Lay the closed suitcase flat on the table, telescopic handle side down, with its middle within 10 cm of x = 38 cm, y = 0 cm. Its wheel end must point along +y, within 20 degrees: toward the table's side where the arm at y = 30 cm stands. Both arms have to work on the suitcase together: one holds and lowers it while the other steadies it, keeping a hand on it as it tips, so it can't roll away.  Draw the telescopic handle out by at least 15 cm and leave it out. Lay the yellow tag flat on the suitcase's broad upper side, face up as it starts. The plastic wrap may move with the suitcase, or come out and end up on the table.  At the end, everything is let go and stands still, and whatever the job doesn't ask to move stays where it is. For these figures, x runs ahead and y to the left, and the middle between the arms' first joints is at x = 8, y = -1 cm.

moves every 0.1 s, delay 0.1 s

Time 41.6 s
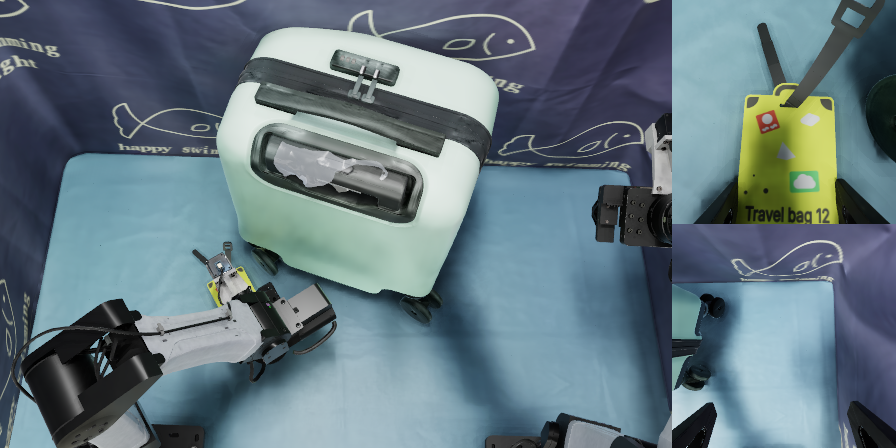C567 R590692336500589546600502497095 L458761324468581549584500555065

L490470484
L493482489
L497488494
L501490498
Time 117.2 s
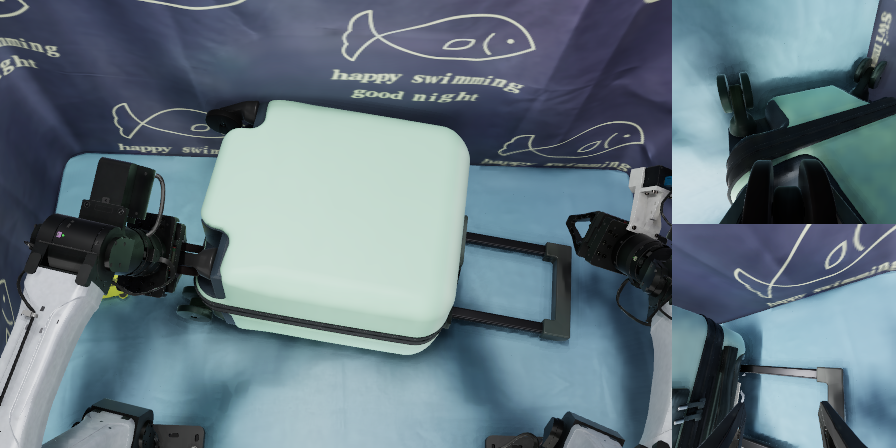C567 R586722345472568567589545491053 L443718329520593530514467593043

L502499497500491499490
L501499498500492499490
L501499498501491499490
L500499499501492499490
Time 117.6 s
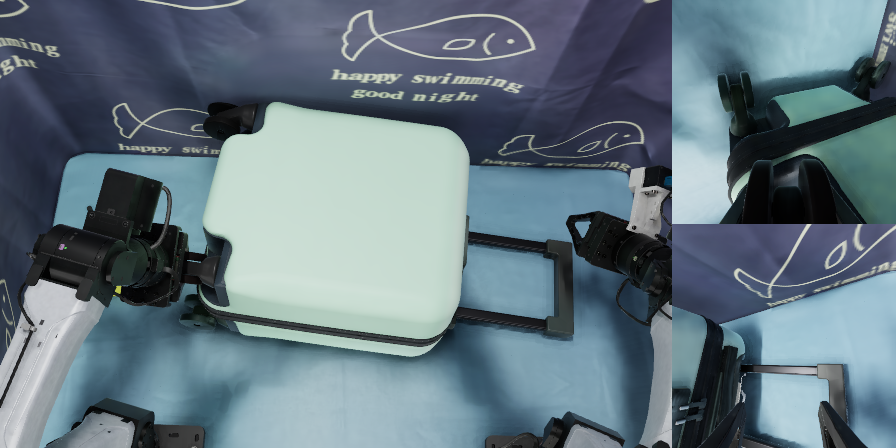C567 R586722345472569567589545491053 L444718326520593530511467594043

L500499500501492499490
L500499501500492499490
L500499503500493500490
L499499504501493500490
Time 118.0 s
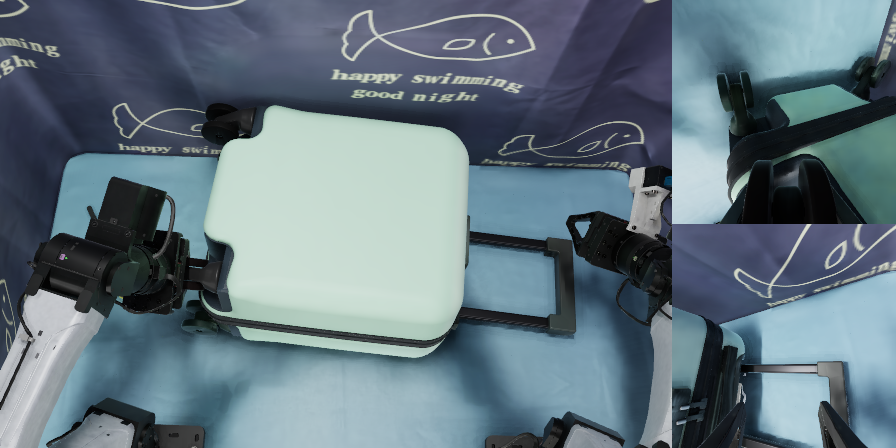C567 R586722345472569567589545491053 L445718324520593530509467594043

L499499505501494499490
L498499506501494499490
L499499506501495499490
L499499506501495499490
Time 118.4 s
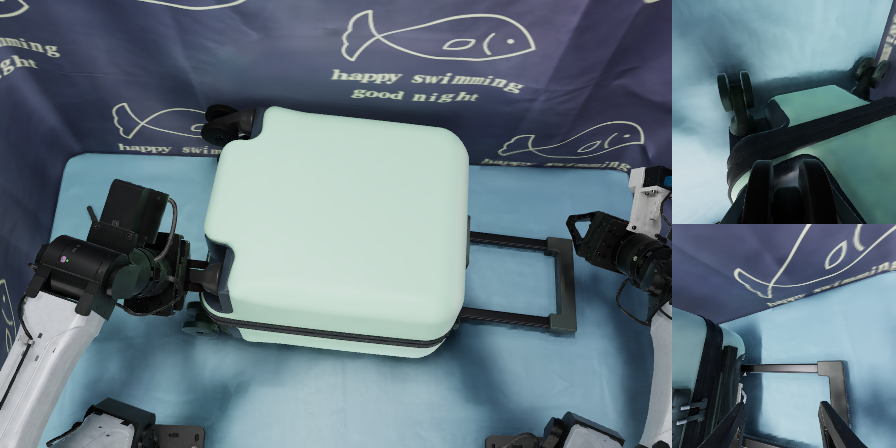C567 R586722345472569567589545491053 L445718323519593531509467594043

L499499506501495499490
L499499506501495499490
L499499506501495499490
L499499506501495499490
L499500505500495499490
L498500504500495500490
L499500504500496500490
L499499504
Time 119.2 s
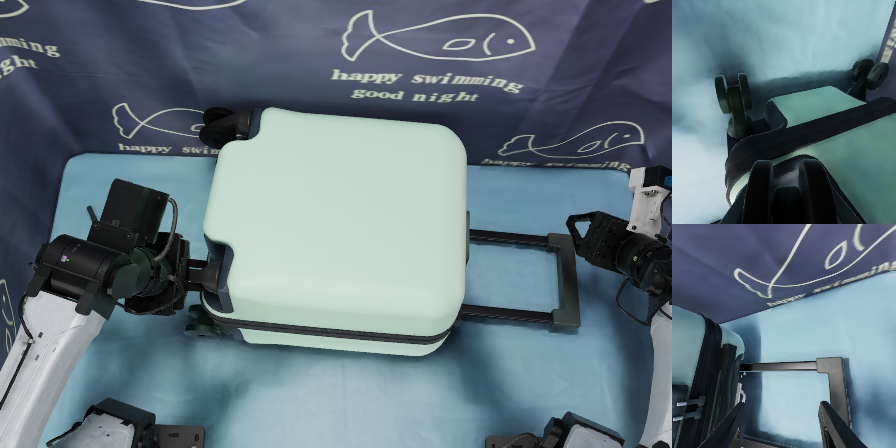C567 R586722345472569567589545491053 L445719323519593530507468594043

L499499504
L499499504
L499499504
L499499504
